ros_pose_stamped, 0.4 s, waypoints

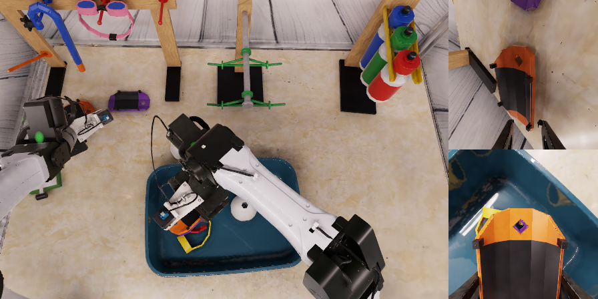R 262 70 84, -30 31 -90, 69 72 2, 73. L 457 401 48, 57 33 -75, -66 -36 -66, 32. Camera 154 -4 754, 34 1 -94, 2 -100 0
right_pose: {position: {x: 0.2621, y: 0.0699, z: 0.0838}, orientation: {x: -0.360, y: -0.907, z: -0.090, w: 0.200}}
right_gripper: {position: 0.0731}
left_pose: {position: {x: 0.4571, y: 0.4012, z: 0.0485}, orientation: {x: -0.807, y: 0.474, z: -0.172, w: 0.307}}
left_gripper: {position: 0.0323}

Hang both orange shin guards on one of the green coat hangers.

right_pose: {position: {x: 0.2610, y: 0.0667, z: 0.0962}, orientation: {x: -0.360, y: -0.907, z: -0.090, w: 0.200}}
right_gripper: {position: 0.0597}
left_pose: {position: {x: 0.4571, y: 0.4012, z: 0.0485}, orientation: {x: -0.807, y: 0.474, z: -0.172, w: 0.306}}
left_gripper: {position: 0.0331}
